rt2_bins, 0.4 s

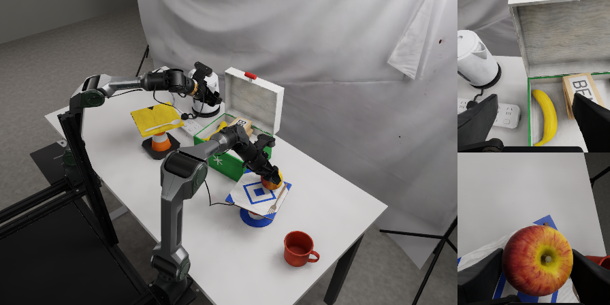R 429 -261 162, 45 -35 -83, -15 -94 31, 72. L 477 102 277, 74 15 -66, 14 -99 -7, 85. Camera -230 -798 1037, 49 55 -68, 75 -67 0

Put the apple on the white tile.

0 128 128 128 128 127 128 103 140 103 103 125 123 138 37
